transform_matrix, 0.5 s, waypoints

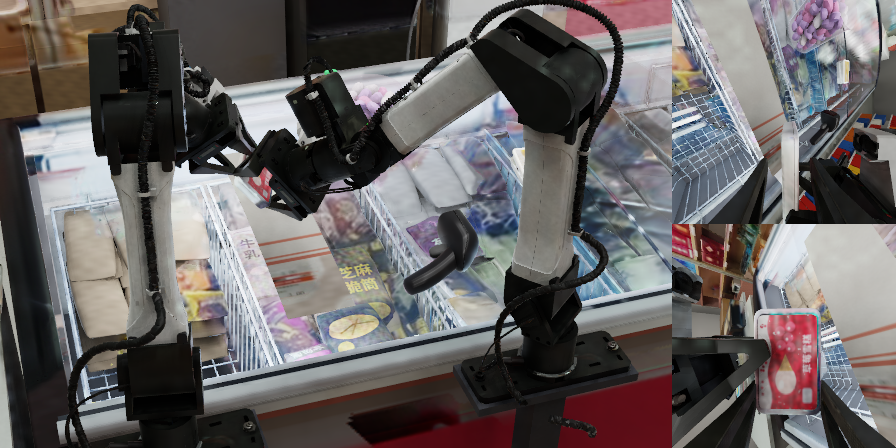R 346 41 538, 65 51 -57, -21 -59 -78, 60. L 394 49 553, 13 -66 -74, -28 -74 62, 42. Camera -874 312 1351, 78 -25 -58, -30 -95 0
right matrix: 0.731 -0.215 0.648 0.346 -0.626 -0.589 0.511 0.041 0.272 -0.779 -0.565 0.538; gripper: 0.060
left matrix: 0.951 -0.281 0.127 0.394 -0.129 -0.736 -0.664 0.049 0.280 0.615 -0.737 0.553; gripper: 0.042

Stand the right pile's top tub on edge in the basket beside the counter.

right matrix: 0.731 -0.215 0.648 0.346 -0.626 -0.588 0.511 0.041 0.271 -0.780 -0.565 0.538; gripper: 0.057
left matrix: 0.952 -0.281 0.126 0.394 -0.129 -0.737 -0.664 0.049 0.279 0.615 -0.737 0.553; gripper: 0.029
